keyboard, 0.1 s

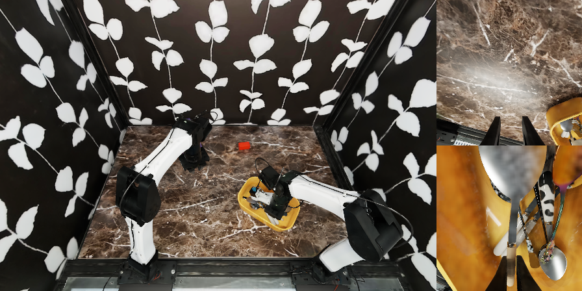R 232 826 321, 2 100 -3, 58 1 82, 9. L -85 706 452, 1 100 3, 89 -2 45, 25. Camera 877, 1 77 63, 100 -1 0

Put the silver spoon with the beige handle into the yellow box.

R> f3 x7
